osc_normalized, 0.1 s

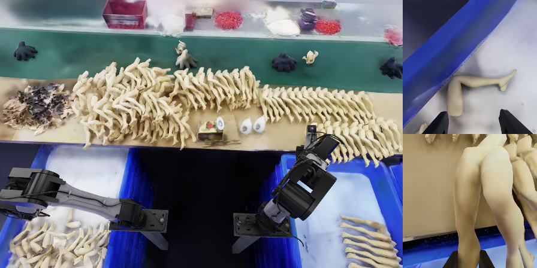R 292 -433 56, 62 -28 -73, -14 -96 25, 20. L 77 701 -89, 39 49 -78, 69 -72 -10, 50. Camera -192 -5 951, 52 1 -85, 4 -100 1

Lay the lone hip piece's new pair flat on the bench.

[0.005, -0.001, -0.009, 0.000, 0.000, 0.000, 1.00, -0.004, 0.004, -0.012, -0.004, 0.000, 0.000, -0.08]
